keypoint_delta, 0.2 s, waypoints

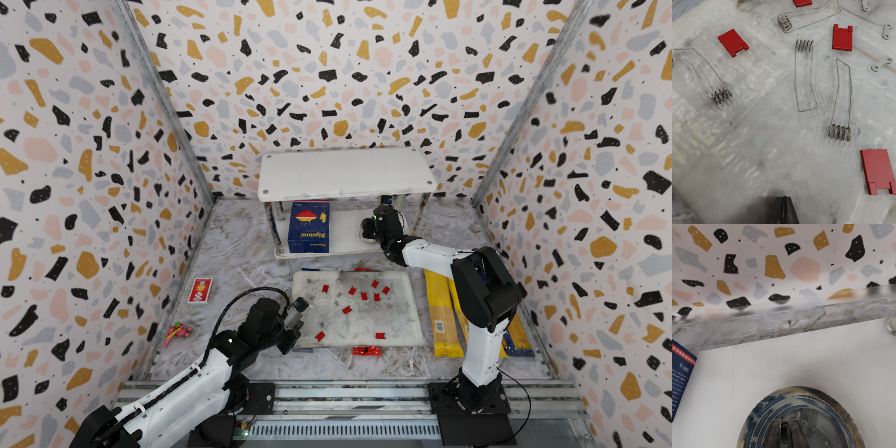R 138 720 636, -14 47 87, 98 22 4, 5. L -93 805 305, 54 69 48, 66 0 -75, 0. Camera 864, 1 76 65, 100 -1 0

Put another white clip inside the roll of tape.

R489495524514530484505520487 L499502499498502500498502500
